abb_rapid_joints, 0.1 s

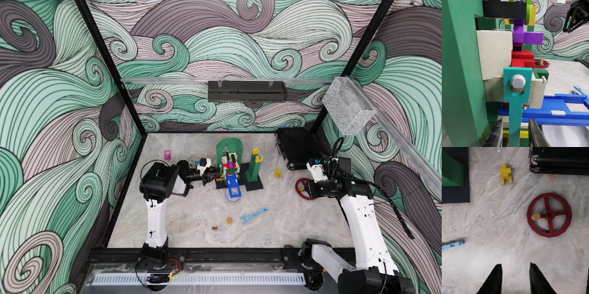R joints -10 59 59 -64 -9 -17, 235 -321 190, 46 6 -88, 14 -99 0, 30. L joints -12 125 45 76 68 0, 369 65 101, 17 -98 -2, -98 -17 4, 27. Camera -126 57 887, 64 0 -76, 0 -100 0
T_ROB_R: MoveAbsJ [-10.3,59.2,59.3,-64.2,-8.6,-16.5], vmax, fine, tool0;
T_ROB_R: g_MoveTo 29.8;
T_ROB_L: MoveAbsJ [-12.5,124.6,45.3,76.0,67.7,0.5], vmax, fine, tool0;
T_ROB_L: g_MoveTo 27.0;

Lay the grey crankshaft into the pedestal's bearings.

T_ROB_R: g_MoveTo 30.7;
T_ROB_L: MoveAbsJ [-12.4,123.6,45.6,77.1,67.8,0.6], vmax, fine, tool0;
T_ROB_L: g_MoveTo 28.0;
